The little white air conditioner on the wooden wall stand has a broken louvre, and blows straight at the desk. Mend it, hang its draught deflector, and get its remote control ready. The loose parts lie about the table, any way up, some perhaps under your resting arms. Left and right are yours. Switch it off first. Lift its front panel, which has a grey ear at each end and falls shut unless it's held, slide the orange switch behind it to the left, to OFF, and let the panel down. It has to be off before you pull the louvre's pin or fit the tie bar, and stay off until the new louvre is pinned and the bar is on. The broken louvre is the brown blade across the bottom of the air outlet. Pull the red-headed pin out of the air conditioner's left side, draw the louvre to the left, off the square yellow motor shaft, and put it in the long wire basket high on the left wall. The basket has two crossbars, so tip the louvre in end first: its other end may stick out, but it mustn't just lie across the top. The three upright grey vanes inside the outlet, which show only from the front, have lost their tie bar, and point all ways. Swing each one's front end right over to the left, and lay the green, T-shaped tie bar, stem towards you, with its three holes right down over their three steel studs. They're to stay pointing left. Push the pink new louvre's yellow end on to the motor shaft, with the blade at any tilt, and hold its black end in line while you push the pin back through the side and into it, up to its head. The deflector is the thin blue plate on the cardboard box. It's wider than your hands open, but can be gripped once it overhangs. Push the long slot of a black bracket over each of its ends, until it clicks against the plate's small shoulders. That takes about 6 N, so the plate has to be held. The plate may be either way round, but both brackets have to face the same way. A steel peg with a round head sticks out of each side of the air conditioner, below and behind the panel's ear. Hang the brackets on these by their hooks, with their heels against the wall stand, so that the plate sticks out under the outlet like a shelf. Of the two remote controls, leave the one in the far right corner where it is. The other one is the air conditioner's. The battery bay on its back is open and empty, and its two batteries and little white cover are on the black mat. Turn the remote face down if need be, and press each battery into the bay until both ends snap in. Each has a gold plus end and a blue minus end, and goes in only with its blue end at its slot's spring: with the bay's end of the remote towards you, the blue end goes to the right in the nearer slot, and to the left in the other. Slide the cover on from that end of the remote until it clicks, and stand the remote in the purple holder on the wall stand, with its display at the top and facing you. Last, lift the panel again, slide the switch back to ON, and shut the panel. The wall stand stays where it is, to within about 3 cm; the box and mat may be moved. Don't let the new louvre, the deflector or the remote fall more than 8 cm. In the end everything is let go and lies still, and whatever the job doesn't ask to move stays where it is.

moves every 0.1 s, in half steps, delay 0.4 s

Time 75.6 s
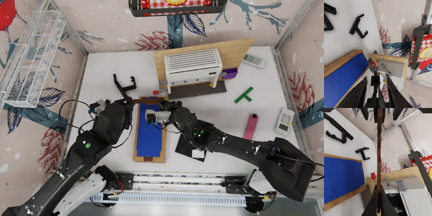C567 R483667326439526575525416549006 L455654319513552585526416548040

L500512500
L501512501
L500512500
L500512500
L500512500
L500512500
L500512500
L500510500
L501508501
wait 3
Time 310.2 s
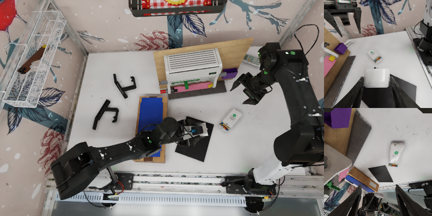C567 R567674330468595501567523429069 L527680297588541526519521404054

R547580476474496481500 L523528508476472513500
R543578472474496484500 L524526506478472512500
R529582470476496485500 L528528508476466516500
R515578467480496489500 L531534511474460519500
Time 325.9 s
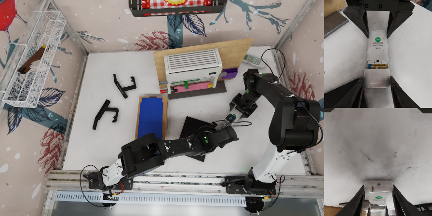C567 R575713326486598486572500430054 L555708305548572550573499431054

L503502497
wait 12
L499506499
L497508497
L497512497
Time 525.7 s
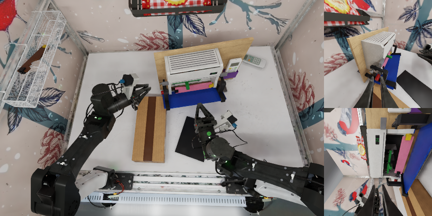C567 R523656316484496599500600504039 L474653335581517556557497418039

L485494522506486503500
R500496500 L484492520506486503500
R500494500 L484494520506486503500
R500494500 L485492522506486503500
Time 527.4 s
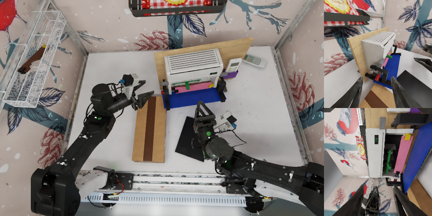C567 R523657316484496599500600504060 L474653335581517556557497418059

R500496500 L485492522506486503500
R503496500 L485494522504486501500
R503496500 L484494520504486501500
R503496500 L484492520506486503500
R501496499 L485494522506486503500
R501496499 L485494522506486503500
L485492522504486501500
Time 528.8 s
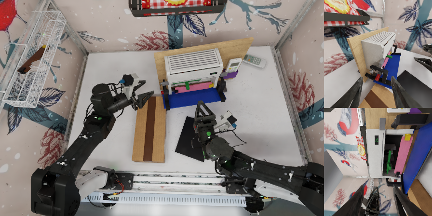C567 R523657316485496599500600504060 L474653335581517556557497418059

done
